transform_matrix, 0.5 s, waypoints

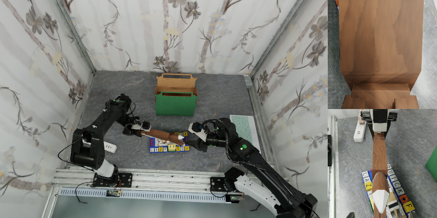R 169 -68 223, 24 85 -47, 96 -28 -1, 53. L 226 173 103, -19 -52 -83, -96 26 5, 22. Camera -122 33 974, 50 2 -86, 4 -100 0
right matrix: 0.138 0.960 0.242 0.169 0.446 -0.278 0.851 -0.068 0.884 -0.010 -0.467 0.223; gripper: 0.053
left matrix: -0.189 -0.964 -0.189 0.226 -0.811 0.262 -0.524 0.173 0.554 0.054 -0.831 0.103; gripper: 0.022

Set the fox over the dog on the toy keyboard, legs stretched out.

right matrix: 0.133 0.963 0.234 0.168 0.440 -0.269 0.857 -0.066 0.888 -0.011 -0.459 0.228; gripper: 0.052
left matrix: -0.216 -0.962 -0.166 0.230 -0.773 0.272 -0.573 0.160 0.596 0.005 -0.803 0.113; gripper: 0.000
